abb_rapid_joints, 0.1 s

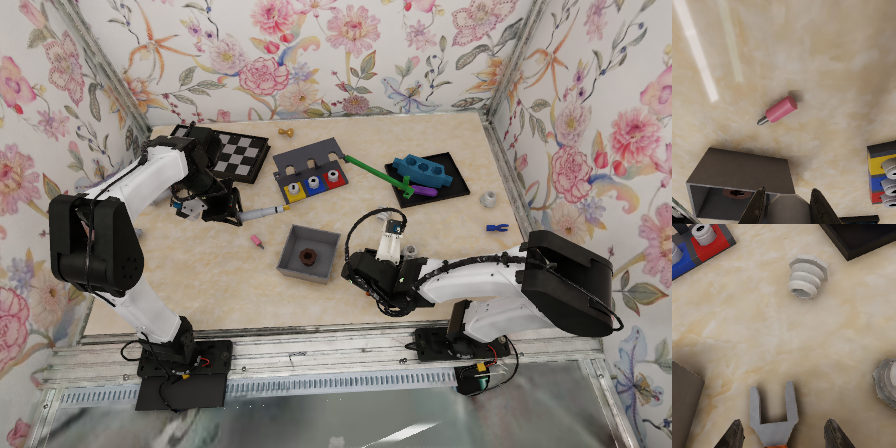R joints 65 72 23 -11 45 68, 206 -138 64, 78 2 -62, -16 -96 -23, 47. L joints -11 98 75 -64 16 -101, 301 193 115, 0 -28 -96, 100 -1 0, 27. Camera -183 -39 834, 53 0 -85, -5 -100 -3
T_ROB_R: MoveAbsJ [65.0,72.0,23.2,-11.5,44.6,67.6], vmax, fine, tool0;
T_ROB_R: g_MoveTo 47.0;
T_ROB_L: MoveAbsJ [-11.3,97.6,74.9,-63.9,16.3,-101.2], vmax, fine, tool0;
T_ROB_L: g_MoveTo 27.2;

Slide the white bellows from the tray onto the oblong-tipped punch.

T_ROB_R: MoveAbsJ [52.1,85.0,31.3,1.3,51.4,58.4], vmax, fine, tool0;
T_ROB_R: g_MoveTo 60.1;
T_ROB_L: g_MoveTo 0.0;
